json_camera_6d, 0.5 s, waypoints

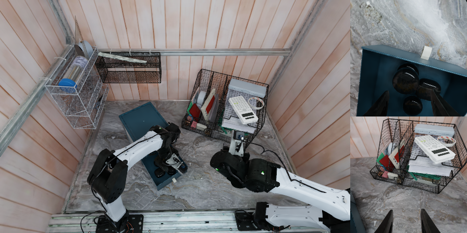R 222 120 698, 11 -42 90, 99 11 -7, 38. L -27 241 837, 18 71 68, -66 60 -46, 58. Camera 888, 0 -63 -78
{"right": {"position": [0.222, 0.120, 0.698], "rotation": [0.075, -0.898, -0.433, 0.991, 0.114, -0.066], "gripper": 0.038}, "left": {"position": [-0.027, 0.241, 0.837], "rotation": [0.734, 0.367, -0.572, -0.656, 0.601, -0.457], "gripper": 0.058}}

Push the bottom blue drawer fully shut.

{"right": {"position": [0.144, 0.192, 0.731], "rotation": [-0.016, -0.891, -0.453, 0.987, -0.086, 0.134], "gripper": 0.038}, "left": {"position": [-0.098, 0.246, 0.779], "rotation": [0.770, 0.328, -0.548, -0.530, 0.806, -0.262], "gripper": 0.058}}
